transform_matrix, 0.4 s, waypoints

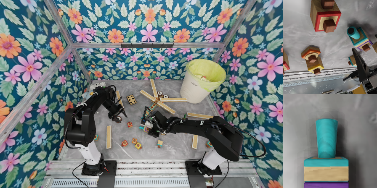R 227 -2 27, 15 45 -88, 95 -32 -1, 58. L 267 183 133, -29 -53 -80, 54 -78 32, 50. Camera -46 62 799, 62 0 -78, 0 -100 0
right matrix: 0.285 0.947 0.146 0.227 0.832 -0.320 0.453 -0.002 0.476 -0.007 -0.879 0.027; gripper: 0.058
left matrix: 0.790 0.541 -0.289 0.267 0.336 -0.776 -0.533 0.183 -0.513 0.324 -0.795 0.133; gripper: 0.050

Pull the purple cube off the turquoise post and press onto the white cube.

right matrix: 0.294 0.944 0.149 0.227 0.834 -0.330 0.442 -0.002 0.466 -0.006 -0.885 0.022
left matrix: 0.791 0.540 -0.289 0.267 0.336 -0.777 -0.533 0.183 -0.512 0.324 -0.795 0.133; gripper: 0.051
